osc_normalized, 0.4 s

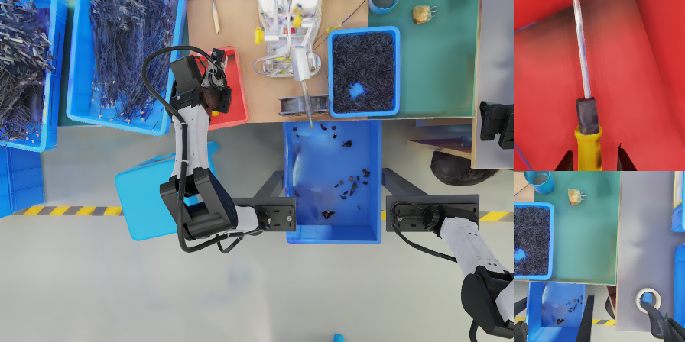R 270 -270 323, 47 0 -88, 2 -100 1, 92. L 344 316 20, 19 -6 -98, -28 -96 1, 28. Camera 257 61 1032, -12 16 -98, -4 -99 -16

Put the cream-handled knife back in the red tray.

[0.000, 0.000, 0.000, 0.000, 0.000, 0.000, -1.00, 0.001, 0.001, 0.174, -0.002, 0.002, 0.000, 0.38]
